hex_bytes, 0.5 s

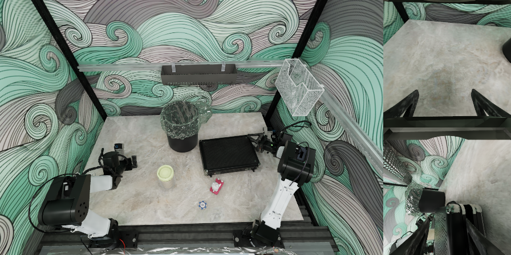R 320 796 598, -77 18 61, 28 96 7, 64. L -374 817 489, -5 57 82, 100 -4 9, 96. Camera 868, -1 76 65, 100 2 0

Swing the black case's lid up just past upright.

80175E7D085082D775576800800800800800800000
